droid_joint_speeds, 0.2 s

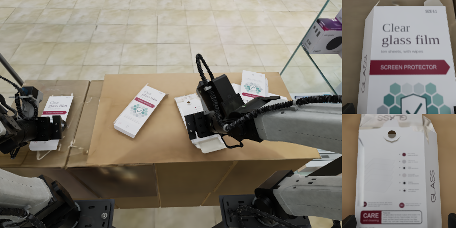R joints 33 70 26 -14 10 15, 246 -117 40, 53 14 -84, 25 -97 0, 94. L joints 40 80 23 -1 24 32, 262 366 20, 64 -1 -77, 0 -100 1, 93. Camera -82 4 550, 58 -3 -82, -4 -100 2

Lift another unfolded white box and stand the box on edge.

[0.00, 0.09, 0.00, -0.02, -0.01, 0.00, 0.00, -0.01, -0.13, 0.08, -0.21, -0.01, -0.01, 0.00]
